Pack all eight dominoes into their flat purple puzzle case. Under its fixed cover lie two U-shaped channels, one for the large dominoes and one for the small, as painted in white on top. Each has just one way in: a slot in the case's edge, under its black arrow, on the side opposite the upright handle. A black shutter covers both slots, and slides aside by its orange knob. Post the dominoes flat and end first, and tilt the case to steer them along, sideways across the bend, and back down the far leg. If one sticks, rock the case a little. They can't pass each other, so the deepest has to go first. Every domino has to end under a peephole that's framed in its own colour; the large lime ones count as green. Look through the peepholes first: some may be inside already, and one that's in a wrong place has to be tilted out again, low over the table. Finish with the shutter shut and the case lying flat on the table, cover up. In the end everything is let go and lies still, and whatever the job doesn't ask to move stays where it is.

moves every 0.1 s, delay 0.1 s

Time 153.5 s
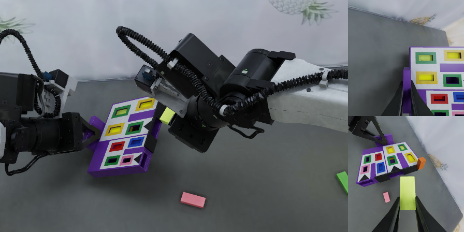C554 R506665365473586544549473583028 L465689375562566543578442477012

R496494493498497501490
R496495493498498501490
R497496494498498501490
R497495494498498501490
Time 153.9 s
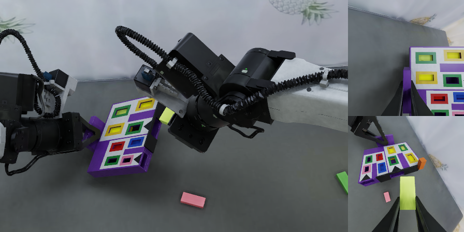C554 R506664364473586543549474583028 L465689375562566543578442477012

R497495495498498501490
R497496495498498501490
R497496495498498502490
R497496495
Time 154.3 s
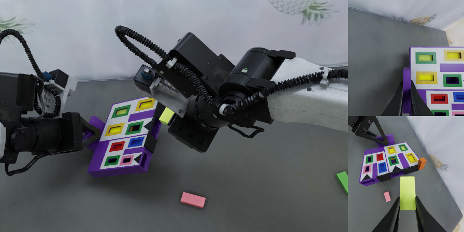C554 R505664364473586543549474583028 L465689375562566543578442477012

R497496495
R497496495
R497496495
R497497496498498500490
R497497495497498500490
R497497495497498500490
